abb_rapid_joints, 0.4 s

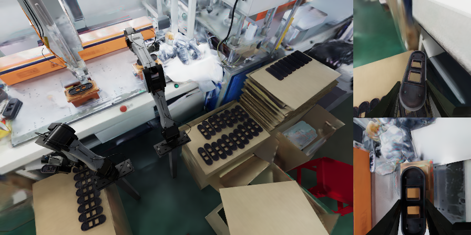R joints -4 128 138 -76 24 87, 499 -283 457, 35 -43 -83, -92 1 -39, 47. L joints 40 108 13 57 -24 -16, 202 439 218, 29 78 -55, 93 -37 -3, 50. Camera -392 20 1184, 47 -28 -84, -51 -86 0
T_ROB_R: MoveAbsJ [-3.7,127.9,138.0,-75.9,24.0,86.6], vmax, fine, tool0;
T_ROB_R: g_MoveTo 46.9;
T_ROB_L: MoveAbsJ [39.9,107.7,13.2,56.9,-24.4,-15.7], vmax, fine, tool0;
T_ROB_L: g_MoveTo 50.1;

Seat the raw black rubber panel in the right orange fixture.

T_ROB_R: MoveAbsJ [-3.4,130.4,138.4,-74.5,24.0,87.0], vmax, fine, tool0;
T_ROB_R: g_MoveTo 42.7;
T_ROB_L: MoveAbsJ [41.6,128.6,19.9,70.9,-27.6,-19.0], vmax, fine, tool0;
T_ROB_L: g_MoveTo 45.1;
